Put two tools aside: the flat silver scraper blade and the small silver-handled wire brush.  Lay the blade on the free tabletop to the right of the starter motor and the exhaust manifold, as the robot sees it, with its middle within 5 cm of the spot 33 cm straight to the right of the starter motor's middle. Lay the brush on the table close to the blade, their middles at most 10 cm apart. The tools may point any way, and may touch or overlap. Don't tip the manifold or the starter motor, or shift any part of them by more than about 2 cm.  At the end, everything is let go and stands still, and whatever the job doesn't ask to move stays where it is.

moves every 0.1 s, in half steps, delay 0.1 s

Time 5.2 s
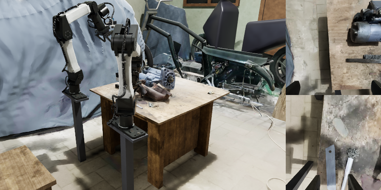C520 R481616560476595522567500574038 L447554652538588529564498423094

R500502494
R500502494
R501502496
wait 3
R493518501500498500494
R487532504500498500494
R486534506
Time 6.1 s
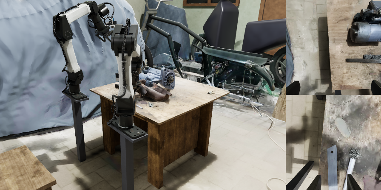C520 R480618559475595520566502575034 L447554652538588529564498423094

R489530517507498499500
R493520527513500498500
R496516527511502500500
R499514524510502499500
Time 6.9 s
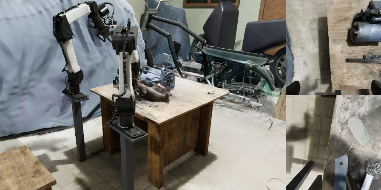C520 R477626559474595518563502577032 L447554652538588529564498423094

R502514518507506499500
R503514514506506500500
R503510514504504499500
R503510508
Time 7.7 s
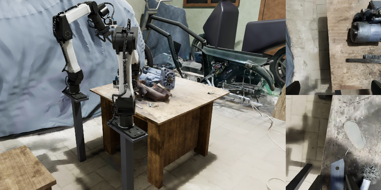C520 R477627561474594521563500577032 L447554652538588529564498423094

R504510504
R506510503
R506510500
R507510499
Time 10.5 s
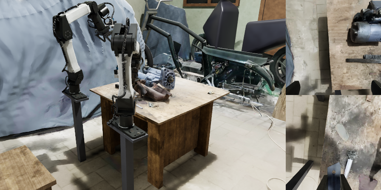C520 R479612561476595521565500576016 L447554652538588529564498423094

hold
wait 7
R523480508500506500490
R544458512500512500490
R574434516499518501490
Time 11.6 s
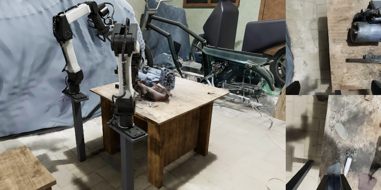C520 R481610562476595522566499575017 L447554652538588529564498423094

R588426511496522501490
R585442499490518504490
R572462492487514507490
R559478488486512509490
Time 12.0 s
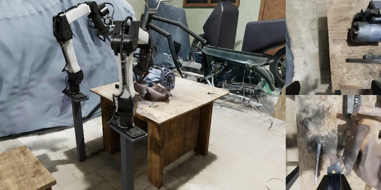C520 R498596568482594531577493564017 L447554652538588529564498423094

R531492486486506509490
R534494494489506509490
R544496498490508510490
R564494507492512509490
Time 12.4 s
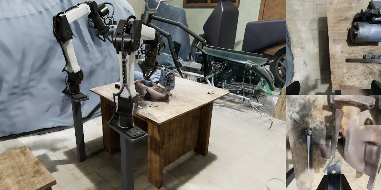C520 R508592569484594529581496558017 L447554652538588529564498423094

R547498501494510509490
R542504503494508509490
R547508504493508510490
R564510512494510511490
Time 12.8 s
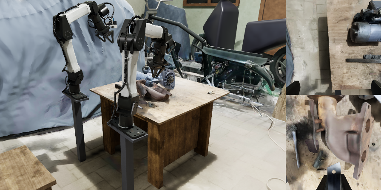C520 R519590570487595530586496551017 L447554652538588529564498423094

R548512508496508510490
R542516505496508510490
R544520510496508510490
R561522515496512510490
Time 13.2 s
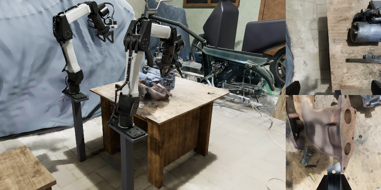C520 R531590572489595530589496545017 L447554652538588529564498423094

R547524510496510510490
R544534507496510510490
R541542510496512510490
R557550517497514509490
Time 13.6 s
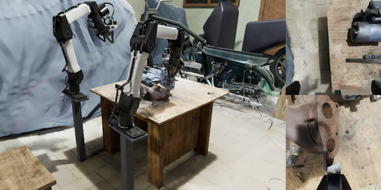C520 R542593574491595531592497538017 L447554652538588529564498423094

R544546512497512509490
R545554514499514507490
R547560518503516506490
R558570526503520503490
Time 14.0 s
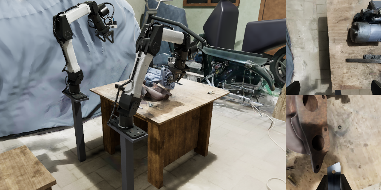C520 R549599575490595528594500533017 L447554652538588529564498423094

R547560524503518503490
R547562524504518501490
R550564524504518501490
R555572524504520501490
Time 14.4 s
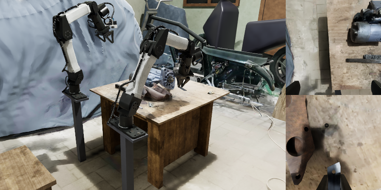C520 R556607576491595529597501526017 L447554652538588529564498423094

R547566521501516501490
R535562518503514500490
R527550518504510499490
R523550517504510499490
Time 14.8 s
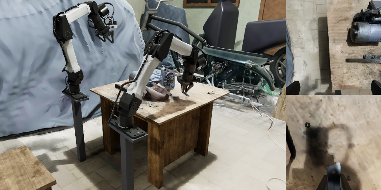C520 R562616578493595530598501519017 L447554652538588529564498423094

R518554510501510501490
R511558506499508504490
R504558501497506506490
R499556499497504506490
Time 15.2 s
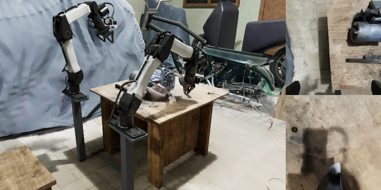C520 R565619580496594533599499517017 L447554652538588529564498423094

R496550499497504506490
R494550497497504506490
R493554496497504506490
R491556494496504507490
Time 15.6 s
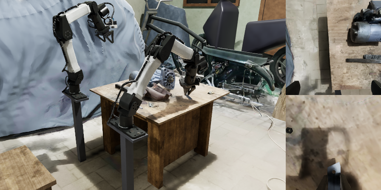C520 R566620580496594533599498517017 L447554652538588529564498423094

R491552494496504507520
R493544496496504507520
R491540494496504507517
R491540494496504507500
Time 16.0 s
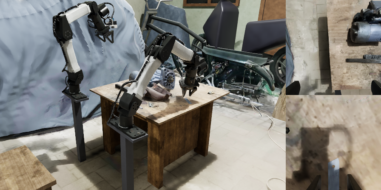C520 R566622580496594533599498517035 L447554652538588529564498423094

R491540494496504507500
R491534494496504507500
R494522497
R497506500
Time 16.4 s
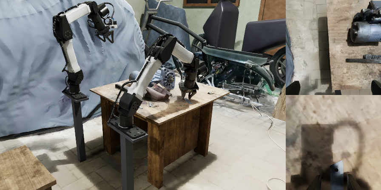C520 R565627580494595531599501515035 L447554652538588529564498423094

R497504500
R496504499
R496504499
R496504499
R496504499
R496504499
R496504499
R496504499
R496504499
R496504499
R496504499
R494474497
R493444496
R483402486500494500500
R473360476500490500500
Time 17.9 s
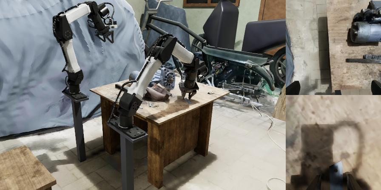C520 R564626579493595530599503515035 L447554652538588529564498423094

R466322469504484496500
R476334479508484491500
R469326472510482490500
R445342459507480493500
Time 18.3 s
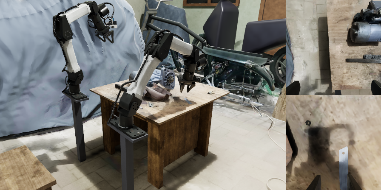C520 R562613576491595529598503518035 L447554652538588529564498423094

R419346448506476497500
R430370459506480497500
R421400461506480497500
R412432461503482500500
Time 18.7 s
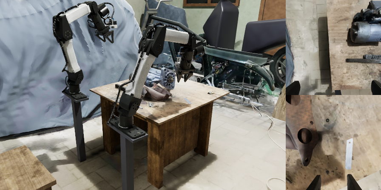C520 R555596571492595530597501524035 L447554652538588529564498423094

R395444458501480501500
R416440477504482499500
R418438481508482494500
R415448478508482494500
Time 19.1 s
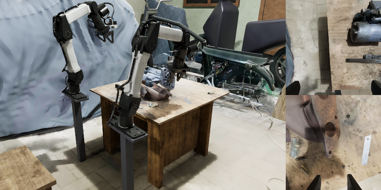C520 R544594565488595527596504529035 L447554652538588529564498423094

R401456472507482496500
R428452488510484493500
R432456492514486491500
R428464488513486493500
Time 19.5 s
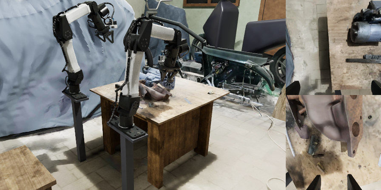C520 R531593561485596525593506535035 L447554652538588529564498423094

R411472482511484494500
R436464493514488491500
R441474498514490491500
R439488499514490491500
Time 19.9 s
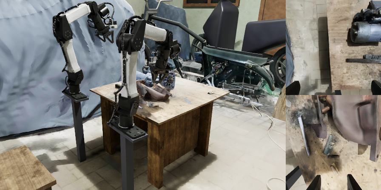C520 R520594557482596523591507541035 L447554652538588529564498423094

R424502495513488493500
R445490502514490491500
R456496507515492490496
R460508514515492490500
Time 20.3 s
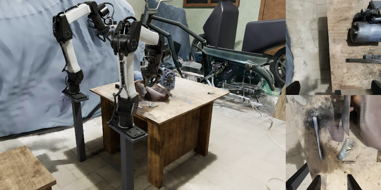C520 R508599555481596522588507547034 L447554652538588529564498423094

R448526510514488491500
R463510512514492491500
R475508520518494490500
R483506526520494489500
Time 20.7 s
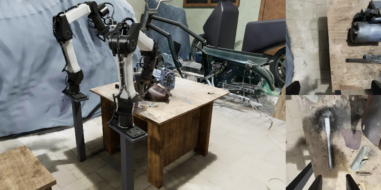C520 R500608553478596519586509551032 L447554652538588529564498423094

R478512523518492490500
R480508523517492489500
R487500524517494489500
R495488525517496489500
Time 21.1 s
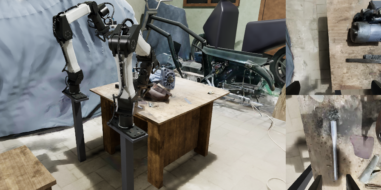C520 R496614553478595520584509554032 L447554652538588529564498423094

R499484524515498490500
R500484523515498490500
R497488520514496491500
R497490517513496490500
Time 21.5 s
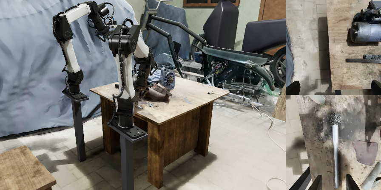C520 R494617554478595521583507555032 L447554652538588529564498423094

R496488518511496491500
R496488518511496491500
R499486518511496491500
R503484517511498491500
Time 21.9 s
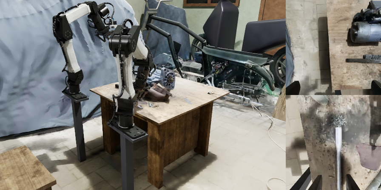C520 R492619554478595522583506556032 L447554652538588529564498423094

R504482516511498491500
R506480517510498493500
R504478516510498493500
R504476516510498493500
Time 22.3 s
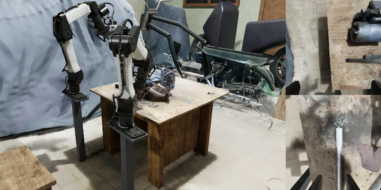C520 R492619554478595522583506556032 L447554652538588529564498423094

R504478516510498493500
R506478514508498494500
R506482514507500496500
R506486511
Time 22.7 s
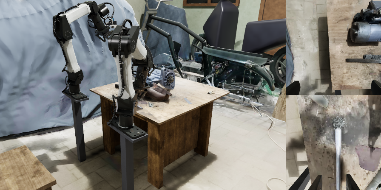C520 R492618555480595524582503557032 L447554652538588529564498423094

R503490508
R501492507
R500496503
hold
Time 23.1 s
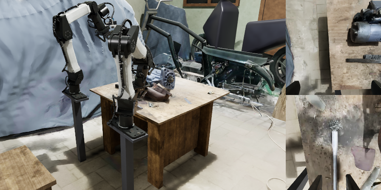C520 R493617556481595526582501557032 L447554652538588529564498423094

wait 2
R496520504
R494534511500498500500
R493538513
R493550507
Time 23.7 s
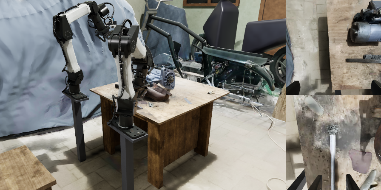C520 R493617558482594528582499557032 L447554652538588529564498423094

R493554499496500501500
R493552493
R496546490
R497542492494500503500
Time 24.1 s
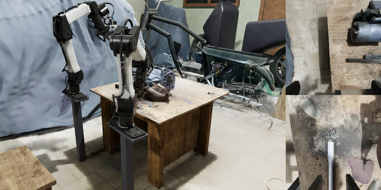C520 R492620560482594529582498558032 L447554652538588529564498423094

R497544489493500501500
R496546484492500503500
R496548482492500503500
R496546482492500503500
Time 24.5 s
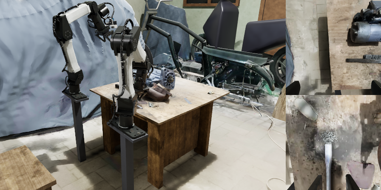C520 R492623561482594530582497558032 L447554652538588529564498423094

R496542482492500503500
R494536483492500503500
R496532482493500501500
R494530480492500503500
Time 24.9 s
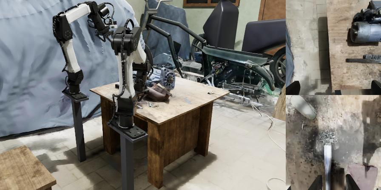C520 R492624561482594530582497558032 L447554652538588529564498423094

R493530479492500503500
R494530480492500503500
R496526482492500503500
R497514489
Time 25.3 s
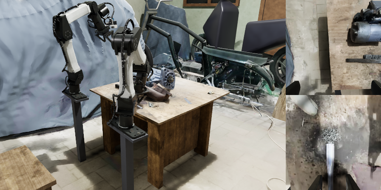C520 R492626560482594529582498558032 L447554652538588529564498423094

R497512492
R497512492
R497510492
R497510492
R497510492
R497510492
R497512492
R497510492
R497510492
R497510492
R497512492496500501468
R497510492496500501468
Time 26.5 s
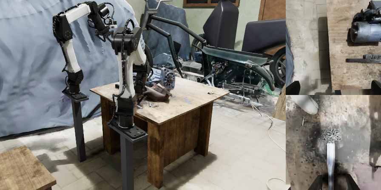C520 R492627560481594529582499558023 L447554652538588529564498423094

R500510492496500499488
R503510491496500499495
R503510491496500499495
R503510491496500499495
R503488489
R501466487493500499495
R504430487493500499495
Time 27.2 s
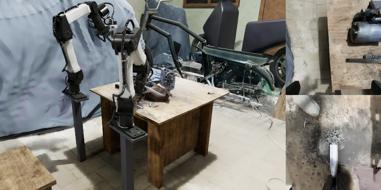C520 R491627560480594529582499558006 L447554652538588529564498423094

R507394490493500499495
R511368497
R513362496
R508390483
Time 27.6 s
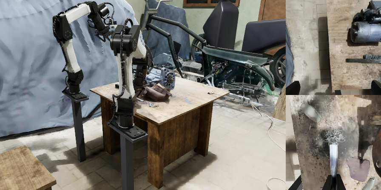C520 R492615562481594528582499558006 L447554652538588529564498423094

R505416475
R504444473
R504456479
R504462484
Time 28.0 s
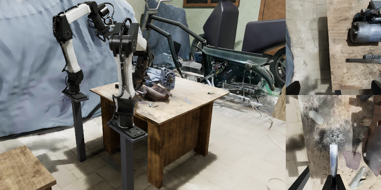C520 R492607561480595525582502557006 L447554652538588529564498423094

R506462491
R507460496507498499495
R508460497508498497495
R506466497508498497495
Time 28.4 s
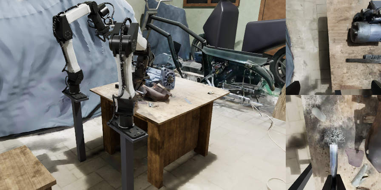C520 R493605559480595524582503557006 L447554652538588529564498423094

R500478497
R499492496
hold
hold
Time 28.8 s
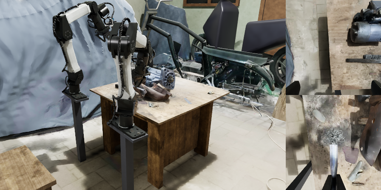C520 R493602559481595526581500558006 L447554652538588529564498423094

hold
R500500503
R500500503
R500500503
R499500504
R499500504
R499500504
hold
R524480501500504500495
R547462498500508500495
R583442498499514501495
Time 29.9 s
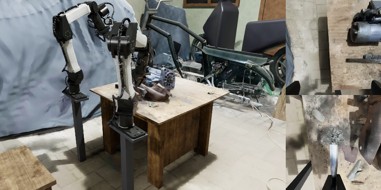C520 R495600559482594528582499557006 L447554652538588529564498423094

R598442492494514503495
R592464489490510507495
R575482490489504509495
R562494491487502510495
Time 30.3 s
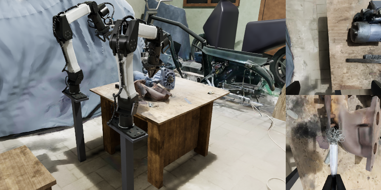C520 R516588561489594533589495545006 L447554652538588529564498423094

R537502494490498510495
R540504500492500509495
R547508504493502510495
R567510512493506510495
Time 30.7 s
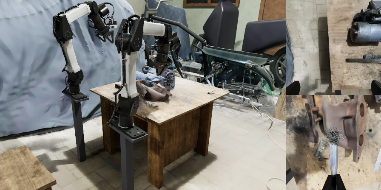C520 R524586562489594532590496544006 L447554652538588529564498423094

R550514507494504509495
R548516508494504509495
R548516511494504509495
R568514519494506509495
